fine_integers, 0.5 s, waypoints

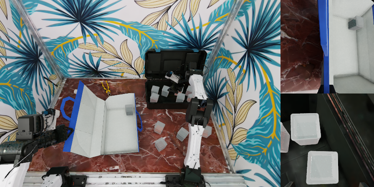R 570 -290 114, 38 53 -76, 89 -42 15, 76. L 177 248 245, 60 -34 -73, 7 -88 47, 5. Camera -111 -66 884, 62 -1 -78, 0 -100 1
57022,-28988,11386,-22666,-15278,-9545,7610,17669,24772,24513,25548,2951,8221,465

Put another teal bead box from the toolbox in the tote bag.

58143,-27658,5845,-22782,-15120,-9087,7612,17669,24822,24519,25568,2989,8231,0
